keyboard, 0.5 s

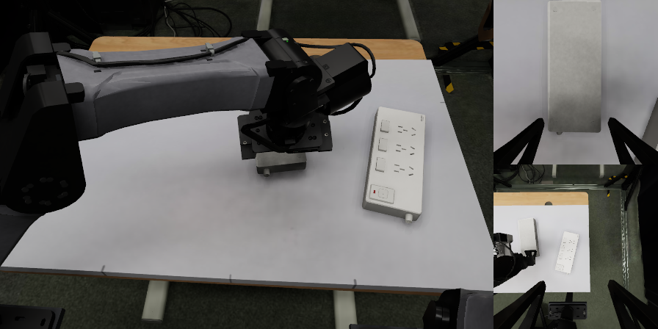R 289 241 332, 4 88 48, 100 -1 -6, 92. L 42 494 388, 0 91 42, 100 -3 7, 92. Camera 552, -3 82 57, 100 4 0

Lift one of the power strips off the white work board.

L> a1 f18 s1
